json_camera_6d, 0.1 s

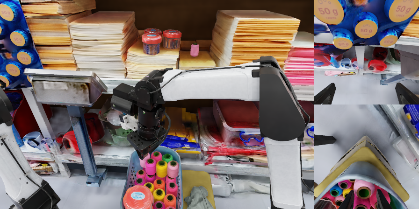R -34 149 575, -10 78 62, 71 -38 59, 36. L -552 -62 611, 9 3 100, 100 -3 -9, 94. Camera 305, -2 -85 -53
{"right": {"position": [-0.034, 0.149, 0.575], "rotation": [-0.695, -0.501, 0.516, 0.712, -0.384, 0.588], "gripper": 0.036}, "left": {"position": [-0.552, -0.062, 0.611], "rotation": [-0.030, -0.999, 0.032, 0.996, -0.033, -0.086], "gripper": 0.094}}

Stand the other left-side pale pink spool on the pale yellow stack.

{"right": {"position": [-0.036, 0.151, 0.577], "rotation": [-0.697, -0.500, 0.514, 0.711, -0.388, 0.586], "gripper": 0.036}, "left": {"position": [-0.552, -0.062, 0.611], "rotation": [-0.030, -0.999, 0.032, 0.996, -0.033, -0.086], "gripper": 0.095}}
